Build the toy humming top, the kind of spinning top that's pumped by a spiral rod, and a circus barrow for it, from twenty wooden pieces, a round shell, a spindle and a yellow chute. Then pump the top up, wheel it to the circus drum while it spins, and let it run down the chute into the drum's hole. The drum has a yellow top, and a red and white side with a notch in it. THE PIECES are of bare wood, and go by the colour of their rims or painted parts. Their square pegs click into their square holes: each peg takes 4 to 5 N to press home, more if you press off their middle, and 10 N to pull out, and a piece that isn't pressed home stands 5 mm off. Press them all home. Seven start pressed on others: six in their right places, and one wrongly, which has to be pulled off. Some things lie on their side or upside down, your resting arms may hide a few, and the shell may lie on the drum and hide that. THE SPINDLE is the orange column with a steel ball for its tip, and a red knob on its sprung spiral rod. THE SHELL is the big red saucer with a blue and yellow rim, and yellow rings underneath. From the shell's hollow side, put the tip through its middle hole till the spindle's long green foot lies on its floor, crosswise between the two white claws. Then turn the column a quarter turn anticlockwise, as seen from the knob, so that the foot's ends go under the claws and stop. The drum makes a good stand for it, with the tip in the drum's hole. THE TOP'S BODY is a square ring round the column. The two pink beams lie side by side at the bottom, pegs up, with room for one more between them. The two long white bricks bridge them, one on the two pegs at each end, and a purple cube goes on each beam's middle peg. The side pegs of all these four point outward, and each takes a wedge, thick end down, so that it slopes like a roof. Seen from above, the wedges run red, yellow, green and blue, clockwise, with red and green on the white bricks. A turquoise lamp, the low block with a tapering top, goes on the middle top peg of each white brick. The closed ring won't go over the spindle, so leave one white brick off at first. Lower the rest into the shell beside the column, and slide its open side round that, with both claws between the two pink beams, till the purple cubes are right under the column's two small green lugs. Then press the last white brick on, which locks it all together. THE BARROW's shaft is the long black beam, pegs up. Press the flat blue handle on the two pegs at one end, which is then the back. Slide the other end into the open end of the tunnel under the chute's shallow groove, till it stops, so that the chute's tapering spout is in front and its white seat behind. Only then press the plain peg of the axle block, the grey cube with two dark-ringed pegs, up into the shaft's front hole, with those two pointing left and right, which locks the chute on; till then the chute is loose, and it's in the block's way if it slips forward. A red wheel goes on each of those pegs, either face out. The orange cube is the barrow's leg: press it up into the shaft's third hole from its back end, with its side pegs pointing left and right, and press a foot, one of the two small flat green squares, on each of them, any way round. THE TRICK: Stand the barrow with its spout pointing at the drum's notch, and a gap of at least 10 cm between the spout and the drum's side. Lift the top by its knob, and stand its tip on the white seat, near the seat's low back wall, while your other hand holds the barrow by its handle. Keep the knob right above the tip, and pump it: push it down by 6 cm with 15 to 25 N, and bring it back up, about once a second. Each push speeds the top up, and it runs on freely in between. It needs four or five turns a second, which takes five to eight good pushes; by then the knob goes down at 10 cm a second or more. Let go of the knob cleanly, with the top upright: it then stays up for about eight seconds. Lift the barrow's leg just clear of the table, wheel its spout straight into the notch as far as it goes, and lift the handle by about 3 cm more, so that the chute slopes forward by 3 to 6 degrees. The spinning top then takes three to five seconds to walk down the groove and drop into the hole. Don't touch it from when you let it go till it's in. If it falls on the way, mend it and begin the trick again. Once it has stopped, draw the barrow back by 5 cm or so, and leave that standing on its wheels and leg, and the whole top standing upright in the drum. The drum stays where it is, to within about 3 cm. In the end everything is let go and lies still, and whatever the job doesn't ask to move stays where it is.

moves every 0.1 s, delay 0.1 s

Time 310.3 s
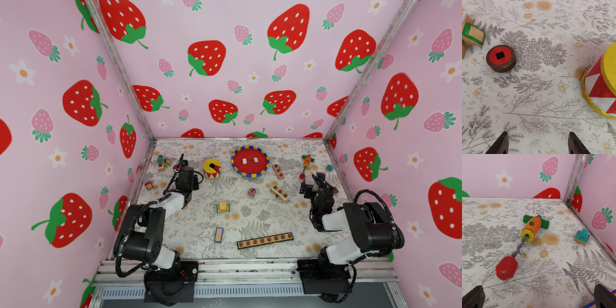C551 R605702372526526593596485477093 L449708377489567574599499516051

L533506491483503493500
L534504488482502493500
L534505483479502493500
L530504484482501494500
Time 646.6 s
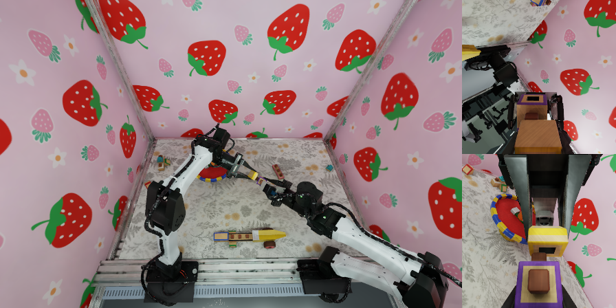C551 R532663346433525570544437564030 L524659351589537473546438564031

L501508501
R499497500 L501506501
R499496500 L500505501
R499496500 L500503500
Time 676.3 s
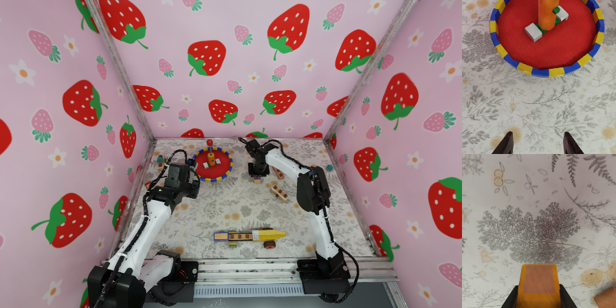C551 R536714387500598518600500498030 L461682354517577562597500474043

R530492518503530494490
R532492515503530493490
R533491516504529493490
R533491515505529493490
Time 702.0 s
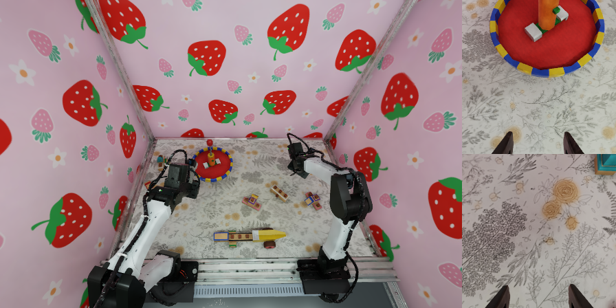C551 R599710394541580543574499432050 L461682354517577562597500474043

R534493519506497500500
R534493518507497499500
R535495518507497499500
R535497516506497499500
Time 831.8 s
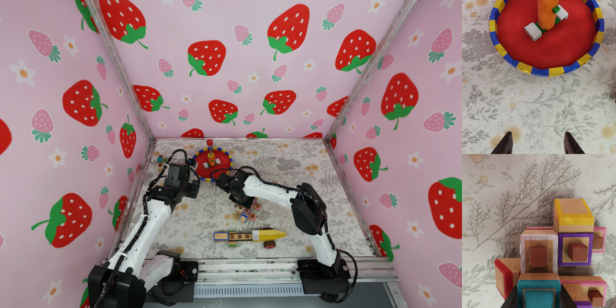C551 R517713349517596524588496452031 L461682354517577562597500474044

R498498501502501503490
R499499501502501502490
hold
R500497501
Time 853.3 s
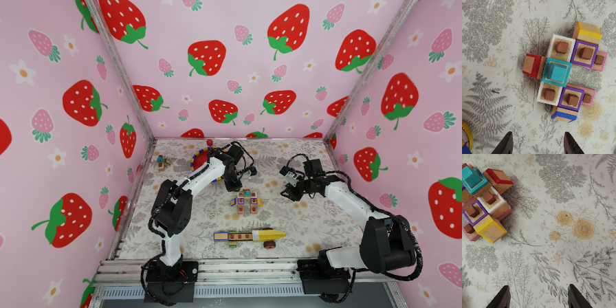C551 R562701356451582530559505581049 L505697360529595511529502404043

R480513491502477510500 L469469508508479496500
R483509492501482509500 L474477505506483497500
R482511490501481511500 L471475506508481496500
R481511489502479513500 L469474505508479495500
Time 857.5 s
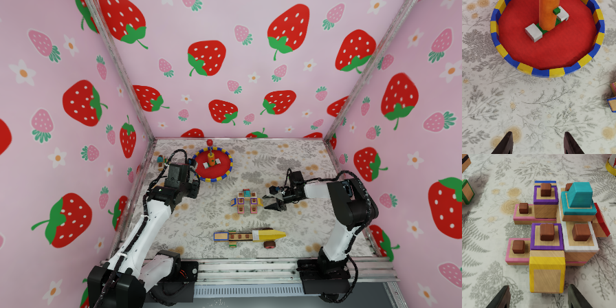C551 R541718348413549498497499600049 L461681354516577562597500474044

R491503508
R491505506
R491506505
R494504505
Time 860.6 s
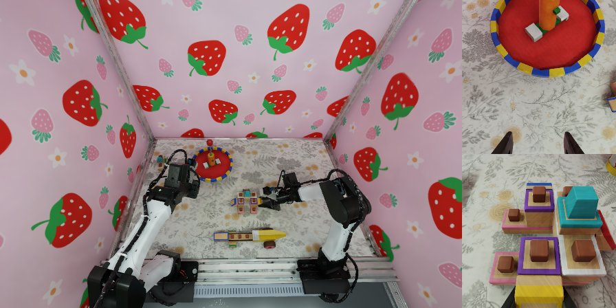C551 R535721350413550500499498600030 L461681354516577562597500474044

R500499500500500500470
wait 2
R500492500
R500485500
R498473504501500501490
R496461508
R493442515504500503490
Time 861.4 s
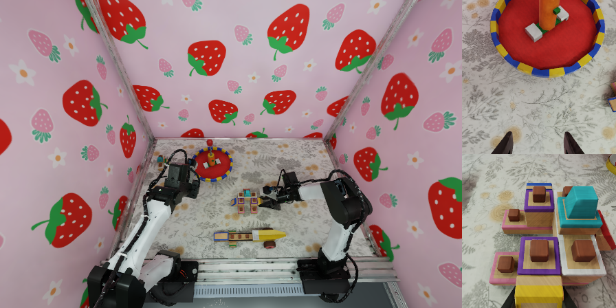C551 R535719351414551500499499600030 L461682354516577562597500474044

R490428518504500504490
R489421516502502501490
R489421513500505497490
R488431513497510492490
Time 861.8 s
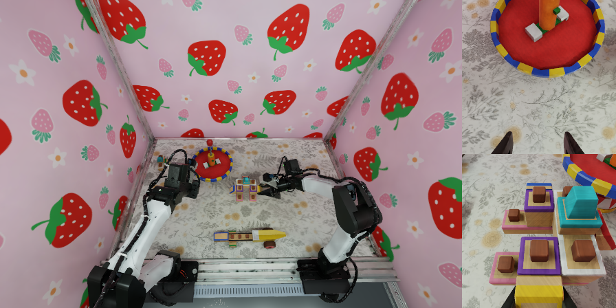C551 R532697360414550505501493600030 L461682354516577562597500474044

R489440516495516488490
R489456521495521487490
R490468526496525488490
R491477531499527490490
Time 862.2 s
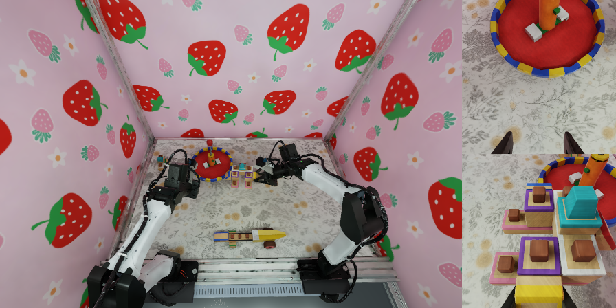C551 R526684366422561515515495599030 L461682354516577562597500474044

R490480537501529493490
R487483542503530496490
R485486546505530498490
R483485548508531501490
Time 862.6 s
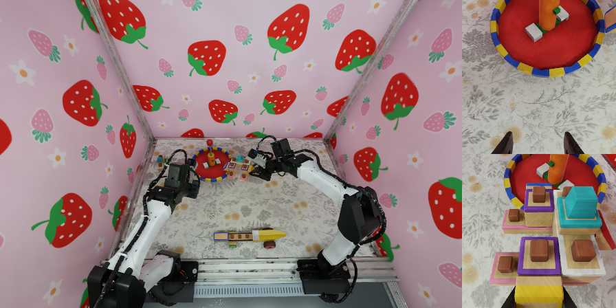C551 R522683373434569530538496592030 L461682354516577562597500474044

R482480550510531504490
R480473550513531508490
R479467550515531510490
R477466548516531513490
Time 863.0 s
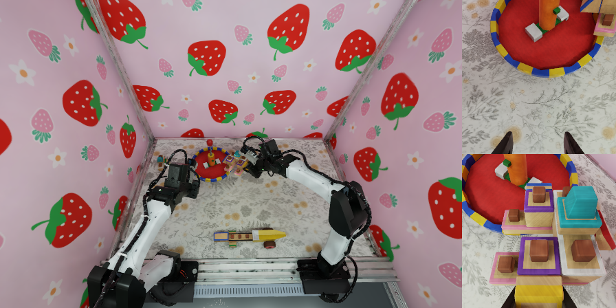C551 R517686382447571547561493579030 L461682354516577562597500474044

R476464545517531515490
R475466542518530517490
R475466539518530519490
R475470533518527519490
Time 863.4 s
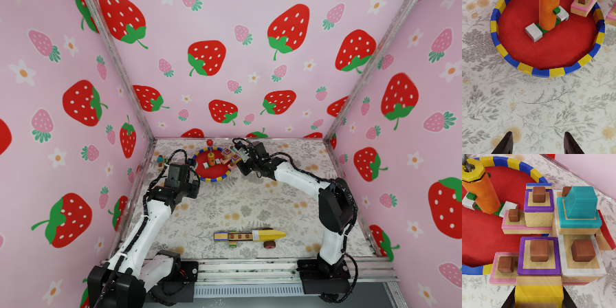C551 R509689389457565562578493562030 L461682354516577562597500474044

R478470529517523518490
R482469525517519517490
R486467523516516516490
R490465521515513514490
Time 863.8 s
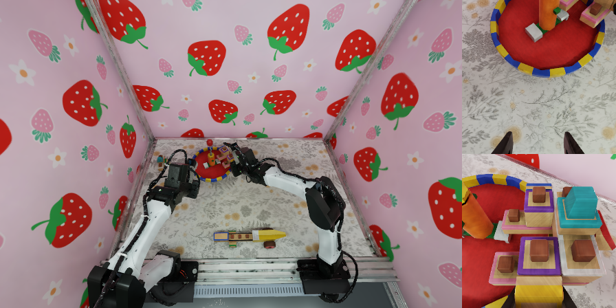C551 R503692392463559571587496549030 L461682354516577562597500474044

R492467518514510512490
R493469516513508511490
R492471514512507510490
R492474512512506509490
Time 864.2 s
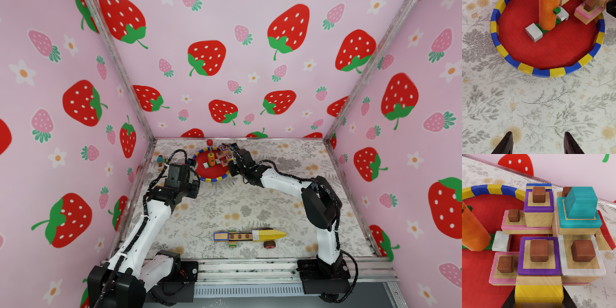C551 R502692393465556575590498544030 L461682354516577562597500474044

R492477510511506508490
R492478510511505508490
R494477510511505508490
R496476511511505508490
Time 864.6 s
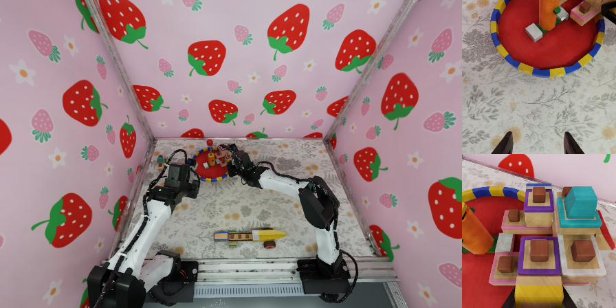C551 R500693393464555576590499544030 L461682354516577562597500474044

R498475511510505507490
R498476510510505507490
R498476510509504506490
R498476509509504506490
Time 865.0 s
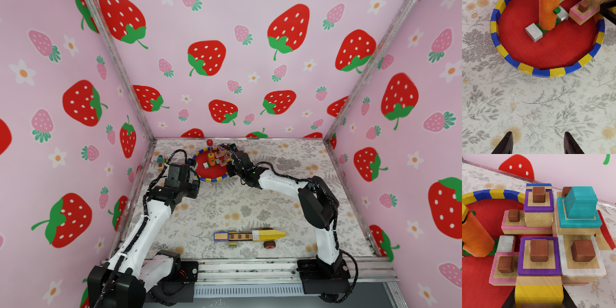C551 R500693394465554577591499542030 L461682354516577562597500474044

R498478509509504506490
R498480507508503506490
R497484505506502505490
R498488503504500503490
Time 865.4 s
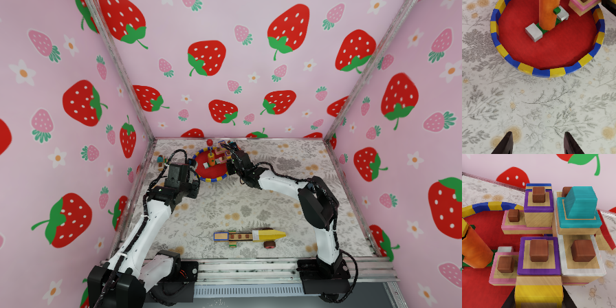C551 R500690395466549580592499540030 L461682354516577562597500474044

R498491501502500502490
R499494500
R500496500
R500496500
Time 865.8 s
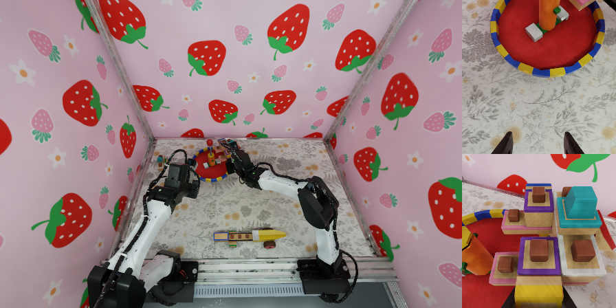C551 R500688396465546582592500539030 L461682354516577562597500474044

R500496500
R500496500
R500496500
R500496500
R500496500
R500497500
R500496500
R500496500
R500497500
R499500497499499498490
R499504495497499496490
R496506492497499497490
R494505490
R493504491
R494505493
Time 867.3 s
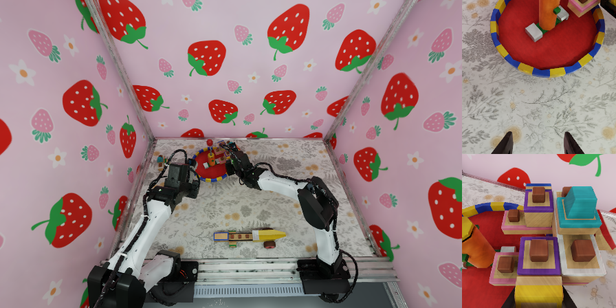C551 R499690394465549580592499540030 L461682354516577562597500474044

R496507495
R497509497
R496511497
R497511498
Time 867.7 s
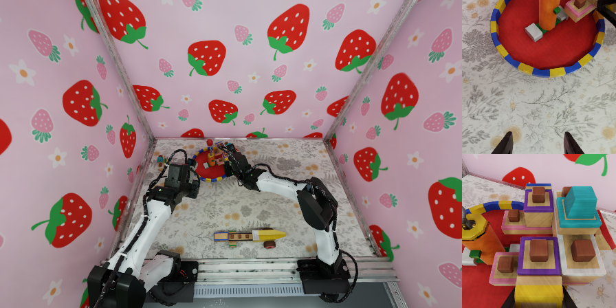C551 R497690392464549580591499541031 L461682354516577562597500474044

R497512499
R497511500
R498511501
R499511501
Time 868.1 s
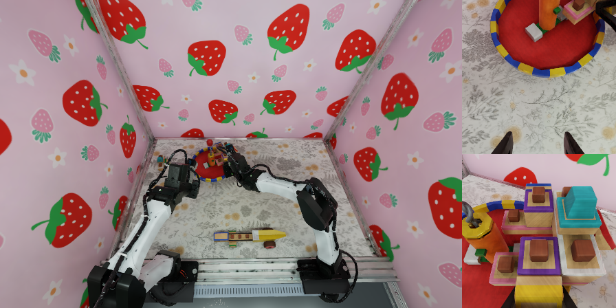C551 R496690392464549580591499541031 L461682354516577562597500474044

R499512501
R499512502
R499511501
R499511501
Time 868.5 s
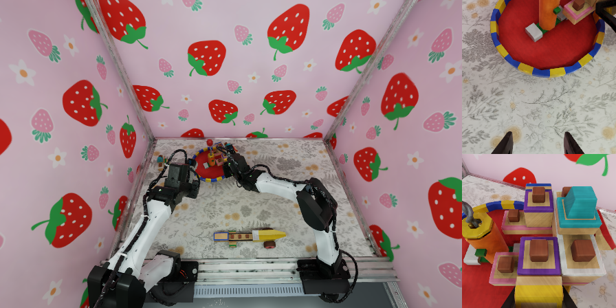C551 R496690392465549580591499540031 L461682354516577562597500474044

R499509501
R500505501
hold
hold
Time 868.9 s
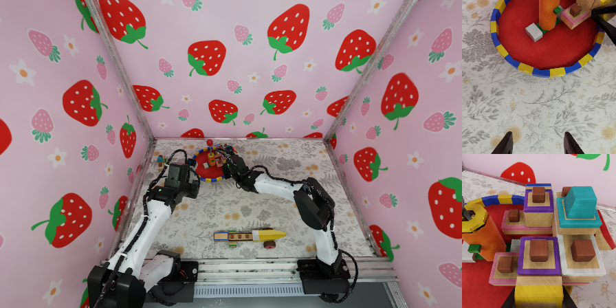C551 R496693392466550580592498540031 L461682354516577562597500474044

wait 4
R500501499
R500502499
R500502498
R499502498
R498502496
R498503495
R497503495
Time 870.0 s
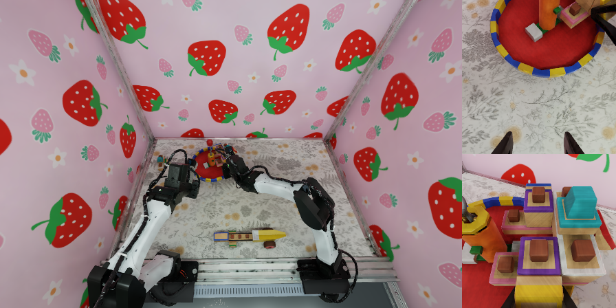C551 R495692392466549580592499540031 L461682354516577562597500474044

R498503495
R498503498
R498503500
R497503501
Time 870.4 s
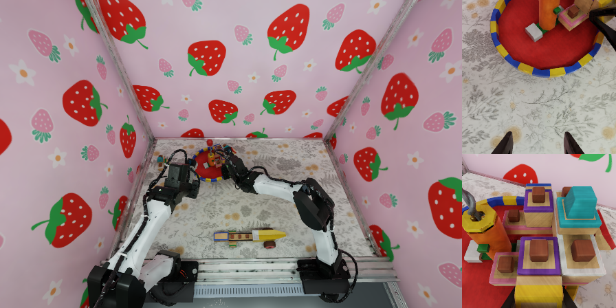C551 R494692391466549580592499540031 L461682354516577562597500474044

R496502502
R495501502
R495499501
R496499498
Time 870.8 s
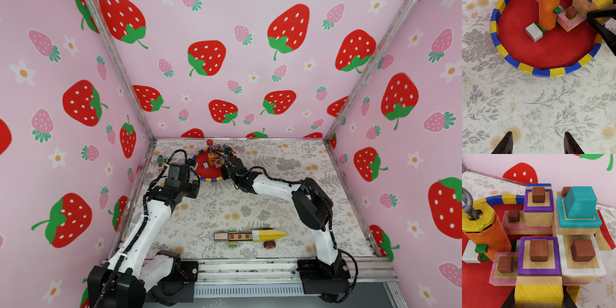C551 R494693391466549580592499540031 L461682354516577562597500474044

R497500496
R497500495
R498500495
R498500497
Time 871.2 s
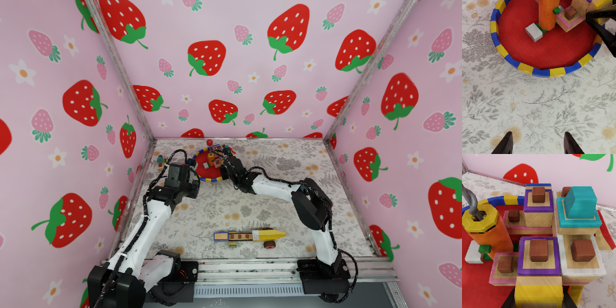C551 R493693391466549580592499540031 L461682354516577562597500474044

R498500498
R498500499
R498500499
hold
R498500499
R498500499
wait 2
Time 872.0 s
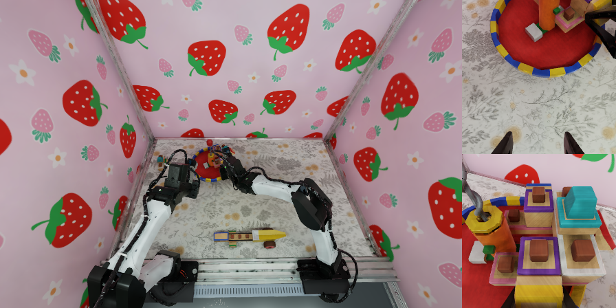C551 R492692390466548580592499540031 L461682354516577562597500474044

R501503499
R502504500
R502503500
R501502500
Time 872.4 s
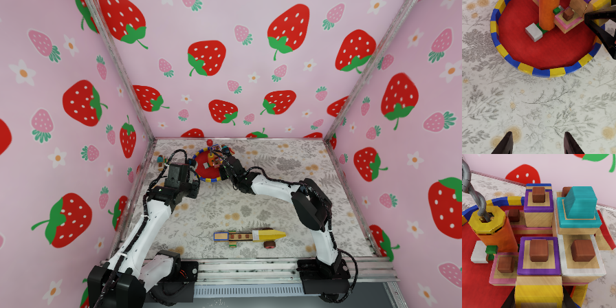C551 R492693390466549580592499540031 L461682354516577562597500474044

R501502500
hold
R499501499
R496501499500500499490
R494501498
R491500497
R491499496
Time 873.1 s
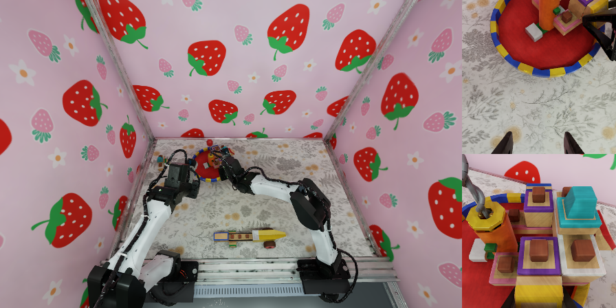C551 R491694390466550580592498540031 L461682354516577562597500474044

R492498497
R494498498
R495499499
R497499499
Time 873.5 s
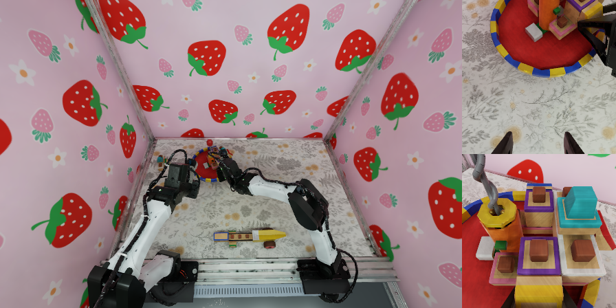C551 R489695389466550580591497540031 L461682354516577562597500474044

R497498500
R498496500
R498496500
R498496500
R498496500
R498496500
R498496500
R498496500
R499497500
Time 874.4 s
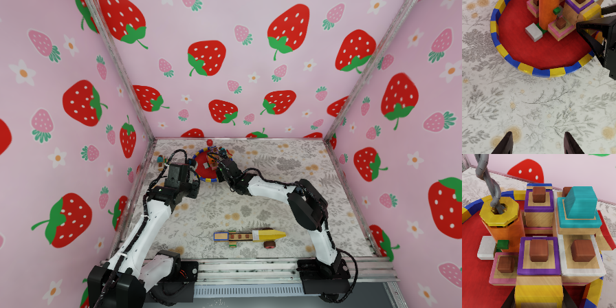C551 R489695389466550580592497540031 L461682354516577562597500474044

R500498501
R500498501
R500498501
hold
hold
hold
R500498501
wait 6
R500501500
R500503499
R500504499
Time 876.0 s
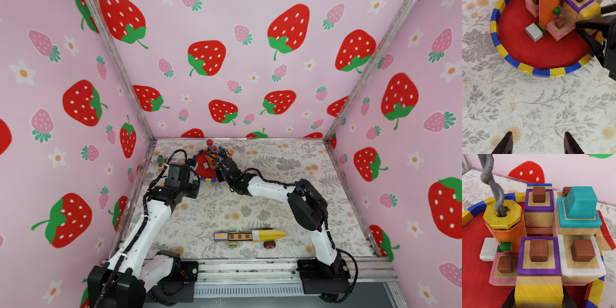C551 R488694389466549580592498540031 L461682354516577562597500474044

R501505499
R501507499500499499490
R502508500500497499490
R502509500
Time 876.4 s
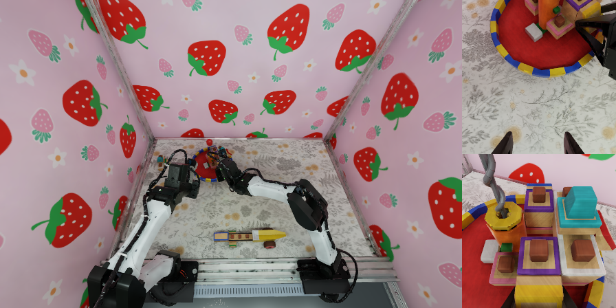C551 R488694389466548580592498540031 L461682354516577562597500474044

R500510498500497499490
R499512496499500499490
R499513495499503499490
R499514496499503499490
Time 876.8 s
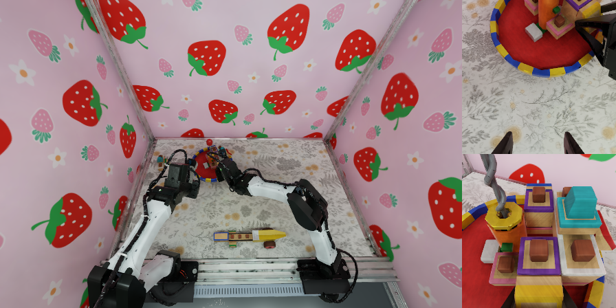C551 R488694389466548581592498540031 L461682354516577562597500474044

R501515497499503499490
R502514499499500498490
R502513500499498499490
R503515499498498498490
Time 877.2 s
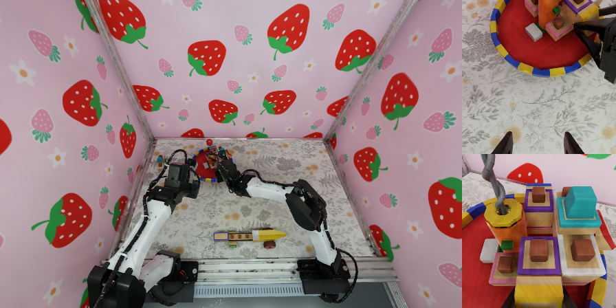C551 R488695389467548582592498538031 L461682354516577562597500474044

R502518497498498497490
R501520496498498497490
R502522496497497497490
R503524495497497496490
R503523495496497496490
R503523495496498496490
R503522495496498496490
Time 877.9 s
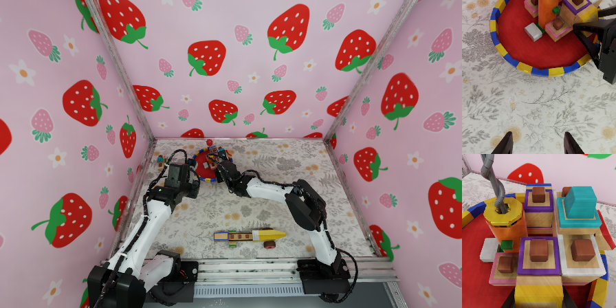C551 R488696389467547582592499538031 L461682354516577562597500474044

R503521495497498496490
R503520495497498496490
R503519495497498496490
R503518495497498496490
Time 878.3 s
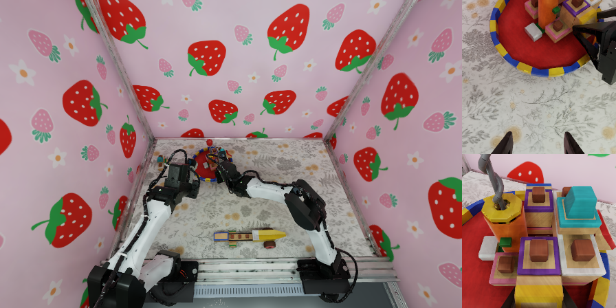C551 R488697388467548581592498539031 L461682354516577562597500474044

R502514496497498497490
R502511497497498497490
R502509497497498497490
R502508497498499497490
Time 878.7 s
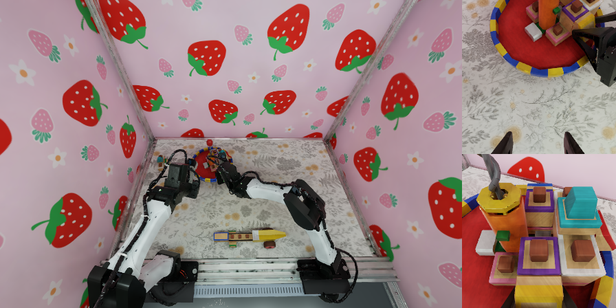C551 R488699388466549581592498540031 L461682354516577562597500474044

R502507497498499497490
R502507497498499497490
R502507497498499497490
R502507497498499498490
R502507497498500498490
R502507497
R502507497498500498490
R503506498
R503506498
R502506498
R502506498
R502506498
R502506498
R496508493498498498490
R490510489497496498490
R490510490497496498490
R490510490497497498490
R489510490497496498490
R488510490497495498490
R487510489497497498490
R484510487497499498490
R483510487498499498490
R482510487
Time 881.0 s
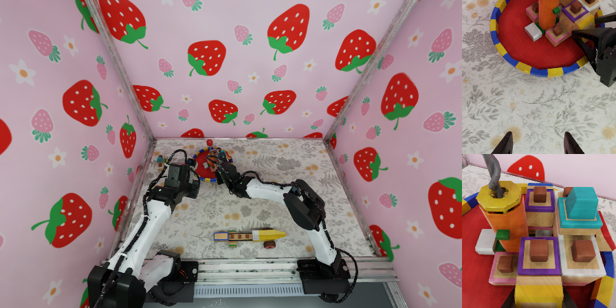C551 R488699388467549581592498539031 L461682354516577562597500474044

R482510488498495499490
R481510488497492500490
R479510487497492500490
R476510486497492500490
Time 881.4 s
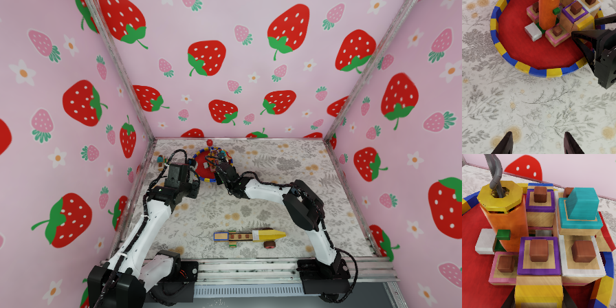C551 R488699388469549581593497537031 L461682354516577562597500474044

R469507483498491501490
R463504480498490503490
R460502478499490504490
R465502481498491504490
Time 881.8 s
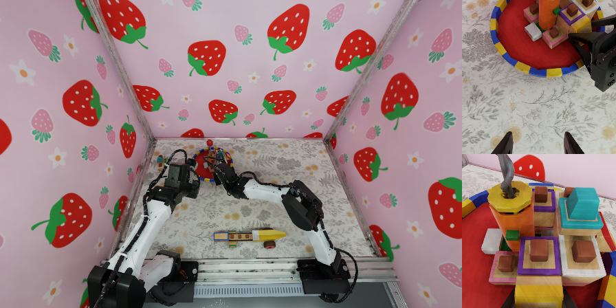C551 R485699386468549581592497538031 L461682354516577562597500474044

R468502482498490503490
R469502483498490503490
R469502483499491503490
R469502483499493503490
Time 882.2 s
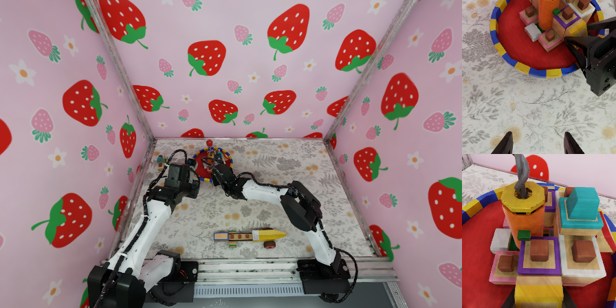C551 R484699386468549581592497539031 L461682354516577562597500474044

R470502483499492503490
R473502484499492503490
R477503486498492502490
R480505488498493502490
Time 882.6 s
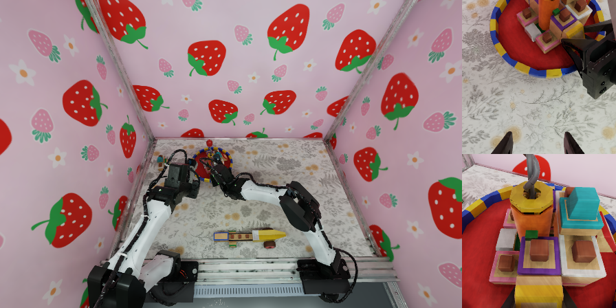C551 R482699385468549581592497539031 L461682354516577562597500474044

R482506489498494501490
R485507490498495500490
R487508491498496500490
R487508492498496500490
R487508492498496500490
R487508492498496500490
R487508492498496500490
R487508492498496500490
R488508492498496500490
R489508492499496500490
R491508493499496500490
R493507493498496499490
